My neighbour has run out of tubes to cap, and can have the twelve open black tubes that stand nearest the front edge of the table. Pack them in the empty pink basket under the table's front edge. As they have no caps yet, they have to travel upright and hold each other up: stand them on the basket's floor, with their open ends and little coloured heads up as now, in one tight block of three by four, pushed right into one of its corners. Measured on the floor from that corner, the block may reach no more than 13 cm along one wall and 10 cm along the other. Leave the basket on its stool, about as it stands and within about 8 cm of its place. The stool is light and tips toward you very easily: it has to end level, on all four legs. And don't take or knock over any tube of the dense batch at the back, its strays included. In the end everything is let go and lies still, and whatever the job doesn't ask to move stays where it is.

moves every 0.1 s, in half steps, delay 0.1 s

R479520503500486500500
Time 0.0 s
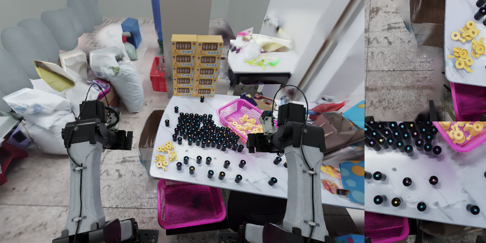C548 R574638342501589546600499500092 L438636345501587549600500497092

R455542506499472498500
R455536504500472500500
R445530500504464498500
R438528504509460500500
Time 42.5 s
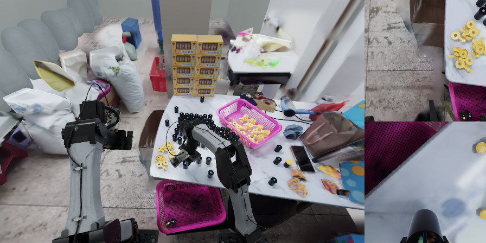C548 R505699353482597483432500574027 L438636345501587549600500497092

R493496417498492501490
R493502417500492500490
R492506418498492501490
R492518420498492501490
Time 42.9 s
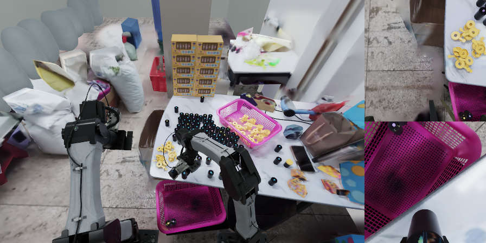C548 R503699339483597482428500569027 L438636345501587549600500497092

R494530423498492501490
R495536425497492499490
R496546429497492499490
R496554434497492499490
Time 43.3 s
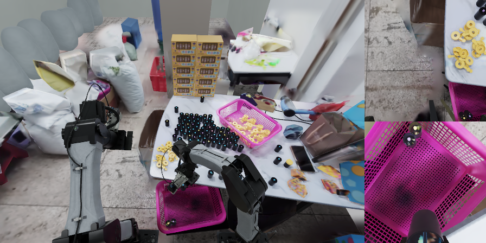C548 R502704327484597482424499565027 L438636345501587549600500497092

R500556438497494499490
R501562443495494498490
R502566449497494499490
R501568452496492497490
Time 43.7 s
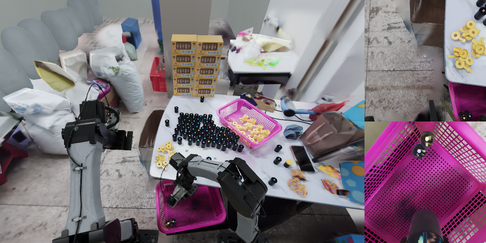C548 R500714318484597482420498560027 L438636345501587549600500497092

R505576451494492497490
R506584453493492495490
R513588454491492491490
R516570459488494491490
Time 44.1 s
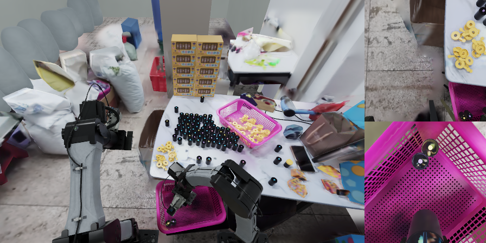C548 R498724313482597484417494556027 L438636345501587549600500497092

R516558466491496491490
R511552471493496495490
R513552470492496493490
R516548471492496493490
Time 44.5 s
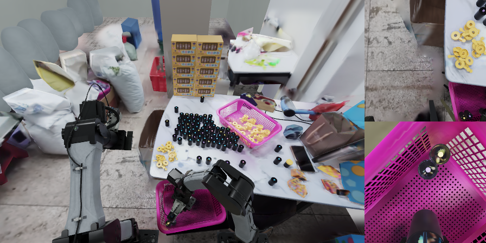C548 R498731310483597482416495553027 L438636345501587549600500497092

R515544473492498493490
R514538476492498493490
R514538476492498493490
R515536478492498493490
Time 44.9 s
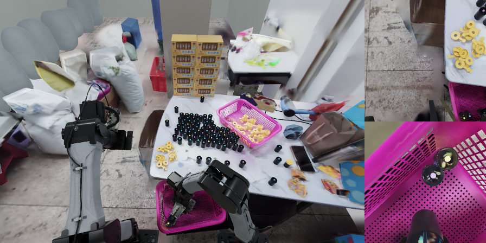C548 R498735308484597482415496552027 L438636345501587549600500497092

R516536475492498493490
R515534478493498495490
R516528480493498495490
R517524481492500493490
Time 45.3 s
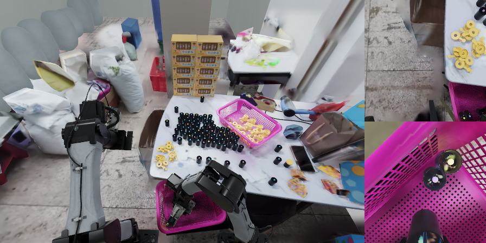C548 R498737307484597482414496551027 L438636345501587549600500497092

R515520482492500493490
R515520482492500493490
R515520482493500495490
R515520482493500495490
R513516486493500495490
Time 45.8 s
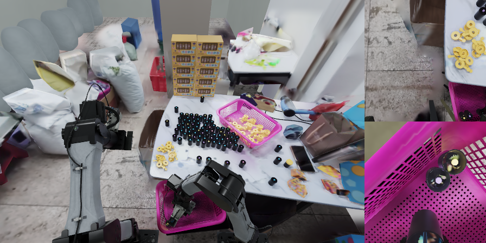C548 R499739306486597481414497551027 L438636345501587549600500497092

R504508491
R500502496
hold
hold
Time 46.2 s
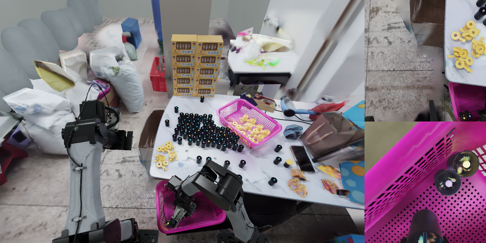C548 R500740305487597479414500551027 L438636345501587549600500497092

hold
hold
hold
R495520491503498501490
R491538484503496501490
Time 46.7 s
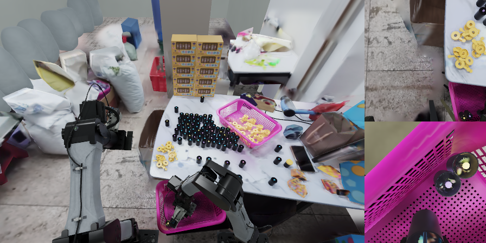C548 R500740305486597478414499551027 L438636345501587549600500497092

R500534479
R511536483
R508536493
R507536496
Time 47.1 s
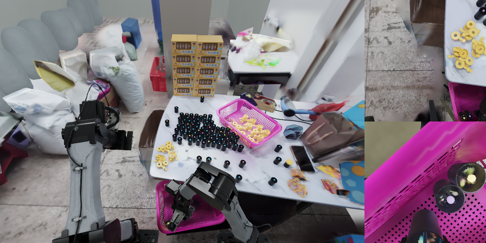C548 R498746303486597479413498550027 L438636345501587549600500497092

R508530493
R503524494
R502520495
R498512492
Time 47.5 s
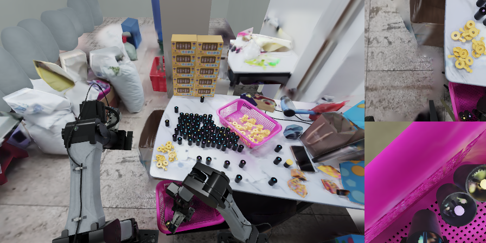C548 R498751302487597478413499550027 L438636345501587549600500497092

R492506490
R490502494
R488502495
R485502497
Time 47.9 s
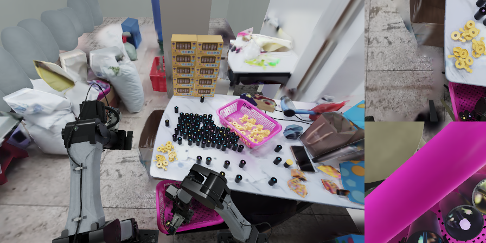C548 R498752300488597478413500549027 L438636345501587549600500497092

R487500501
R489500504
R490500508
R490500508
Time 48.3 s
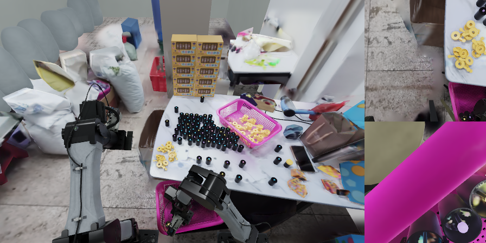C548 R498752299488597478413501550027 L438636345501587549600500497092

R490500508
R490500508
R490500508
R492498507
R496498505
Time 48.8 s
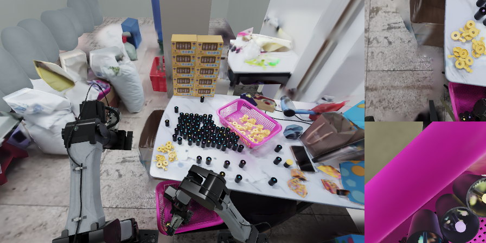C548 R497752300488597478413500550027 L438636345501587549600500497092

R498500501
hold
hold
hold
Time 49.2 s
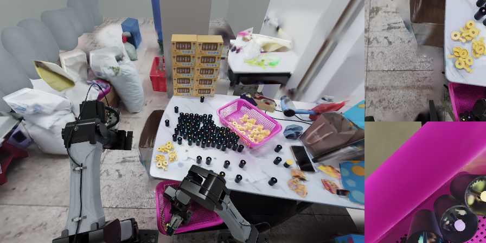C548 R496752300487597478413500550027 L438636345501587549600500497092

hold
R501500502500500500514
R501500502500498500509
hold
hold
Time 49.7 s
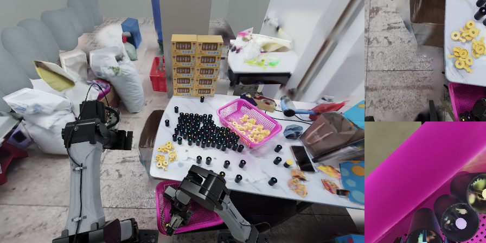C548 R496752300487597478413500550037 L438636345501587549600500497092

hold
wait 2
R508500511
R513498520
R516496525
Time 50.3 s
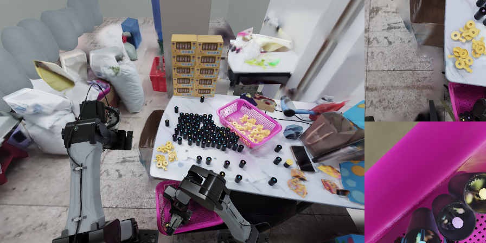C548 R496752301487597479413499550036 L438636345501587549600500497092

R519494526
R514486517
R507478512
R509436525499508503500
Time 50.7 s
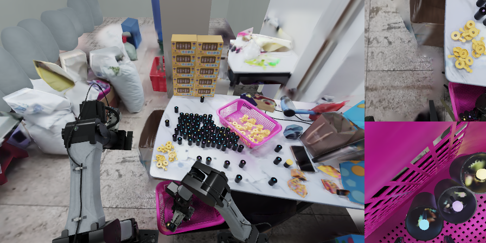C548 R499752303488597478413501550036 L438636345501587549600500497092

R511394544501520506500
R505362568505530513500
R504358571506532515500
R511366569502534512500
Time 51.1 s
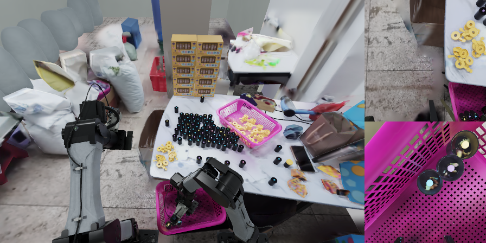C548 R504738309488597477419504558036 L438636345501587549600500497092

R512370571502534512500
R510374577502534512504
R511376578503534514500
R514384584503534514513
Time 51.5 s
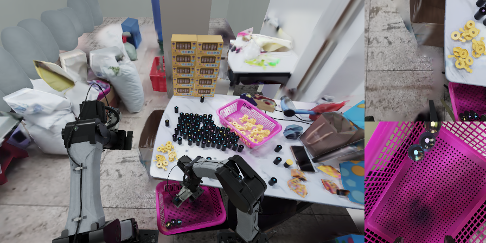C548 R508719320483596478430504571038 L438636345501587549600500497092

R518388586503534514511
R521396593504532511514
R525400596504532511510
R523424592504530511510
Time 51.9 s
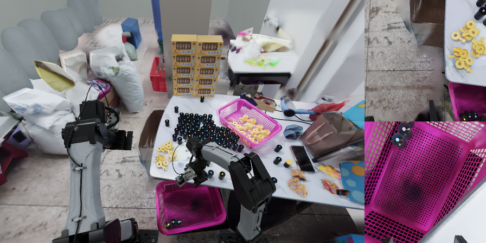C548 R513702334477596482444502583056 L438636345501587549600500497092

R524452585501526511505
R524474569495522507500
R526490568494522506500
R525496571497522506500
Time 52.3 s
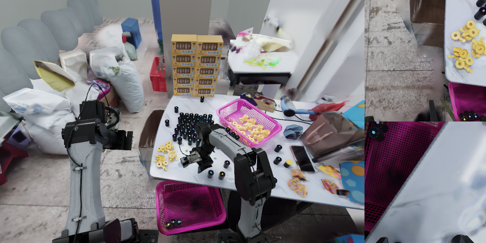C548 R518694349472595487456499590063 L438636345501587549600500497092

R523502567497520506500
R516502546497516506500
R512508534497514506500
R508510527497512506500
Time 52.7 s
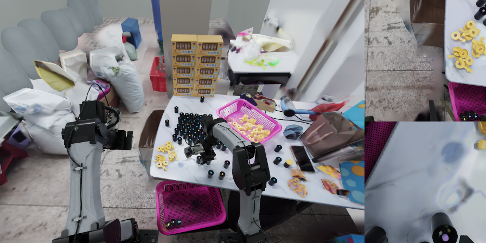C548 R522696359470595490463499593063 L438636345501587549600500497092

R509512529497512506500
R507510526498512505500
R505506522498512505500
R503504521498510505500
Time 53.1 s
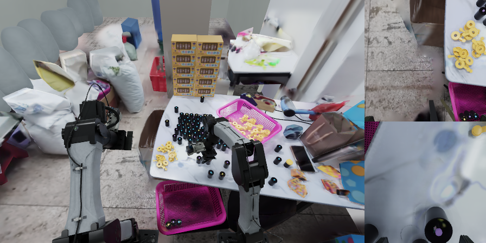C548 R524698362469594489467500594063 L438636345501587549600500497092

R501504522498510505500
R503506521498510505500
R503506519500510504500
R502502517500510504500
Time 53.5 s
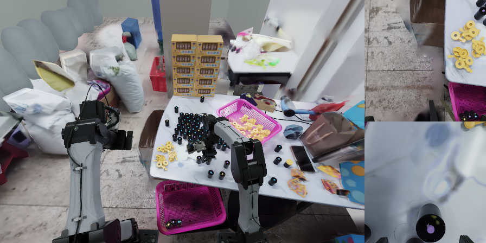C548 R525700365468594489469500595063 L438636345501587549600500497092

R500500512500508504500
R499498510500506504500
R498498508500506504500
R498496508500506504500
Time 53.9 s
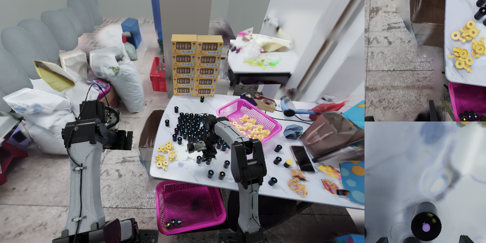C548 R525700366468594490471500596063 L438636345501587549600500497092

R499496507498506505500
R498498505497504504500
hold
hold
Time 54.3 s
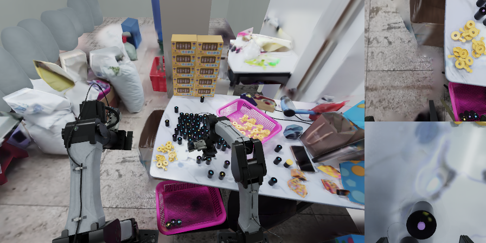C548 R525700367467594491473500596063 L438636345501587549600500497092

hold
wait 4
R496510493
R493518488
R492524481
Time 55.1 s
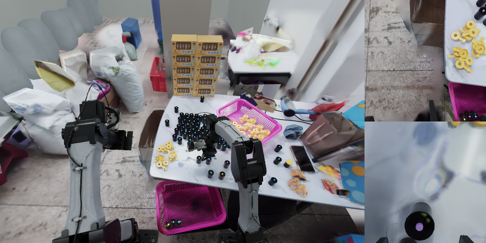C548 R525700368466594492473499596063 L438636345501587549600500497092

R495524473
R495522478
R494520481
R493522483
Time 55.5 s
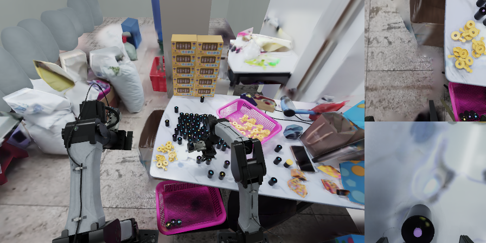C548 R525703368466594492474498597063 L438636345501587549600500497092

R493526483
R494526481
R495526478495498498500
R495524478495498498500
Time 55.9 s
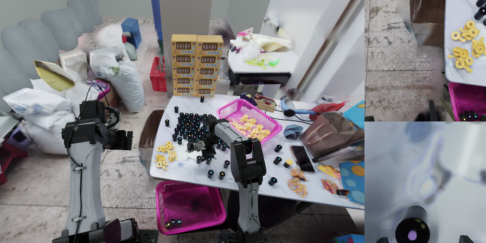C548 R524704369465594494475497597063 L438636345501587549600500497092

R495518478495498498500
R495516478495498498500
R495516478495498498500
R495514478495498498500
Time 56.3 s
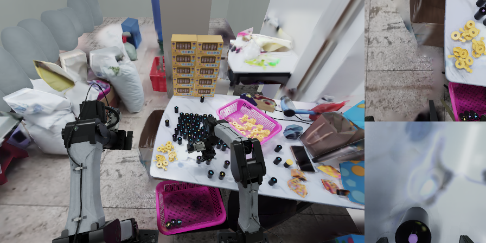C548 R524705368465594493475497597063 L438636345501587549600500497092

R496508484
R499502494
hold
hold
